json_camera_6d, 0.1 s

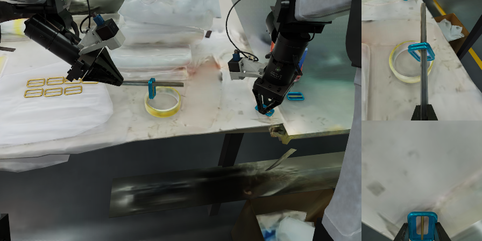R 203 -34 658, -6 67 74, 58 -58 57, 28. L -140 -89 606, 77 52 37, -18 73 -66, 7. Camera 484, 3 -66 -75
{"right": {"position": [0.203, -0.034, 0.658], "rotation": [-0.809, -0.467, 0.356, 0.584, -0.579, 0.569], "gripper": 0.028}, "left": {"position": [-0.140, -0.089, 0.606], "rotation": [0.617, -0.440, -0.653, -0.177, 0.731, -0.660], "gripper": 0.007}}

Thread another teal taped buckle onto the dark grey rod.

{"right": {"position": [0.191, -0.060, 0.631], "rotation": [-0.763, -0.643, 0.066, 0.556, -0.600, 0.575], "gripper": 0.000}, "left": {"position": [-0.140, -0.089, 0.606], "rotation": [0.617, -0.441, -0.652, -0.177, 0.730, -0.660], "gripper": 0.000}}
